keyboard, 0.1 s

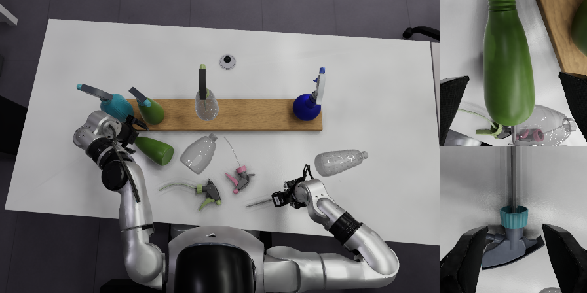R 195 813 14, -9 100 -3, -27 0 96, 45. L -259 781 180, 23 97 -2, 49 -10 86, 71. Camera 859, -2 98 20, 100 2 0

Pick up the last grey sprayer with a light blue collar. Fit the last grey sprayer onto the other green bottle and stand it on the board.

R> d1 f7 x1 L> d4 f11 e1 j1
